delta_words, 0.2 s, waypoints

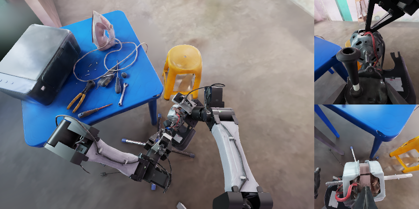R 112 675 252, -49 79 36, 55 -4 83, 0. L 34 708 150, 47 29 84, 84 15 -52, 56. Camera 803, 0 92 39, 100 0 0

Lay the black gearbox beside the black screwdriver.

R right 7 down 29 near 5 tipnear 4 cw 1 tipright 2 L left 8 up 9 away 5 tipaway 3 ccw 1 close 41
